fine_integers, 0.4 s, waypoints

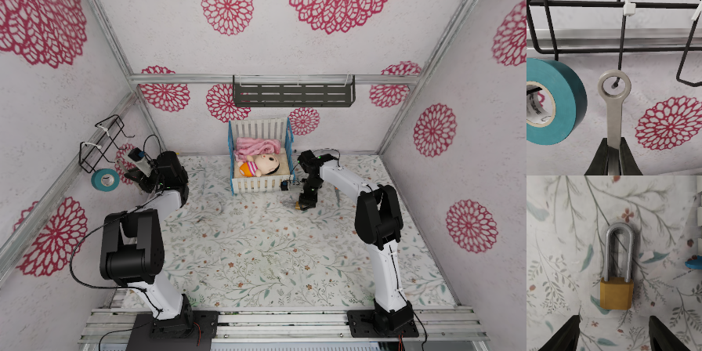R 421 -108 50, 2 16 -99, 99 -17 -1, 65. L 398 511 268, 12 99 0, 99 -12 -1, 11. Camera -57 52 804, 64 1 -77, 0 -100 -1
42113,-10776,5036,-23130,-19549,-1750,6487,39753,51096,26810,-13019,-11397,-12858,1064

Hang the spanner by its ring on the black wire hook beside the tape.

42491,-10442,3940,-23075,-19609,-1970,6530,39593,51814,26553,-12961,-11436,-12796,0
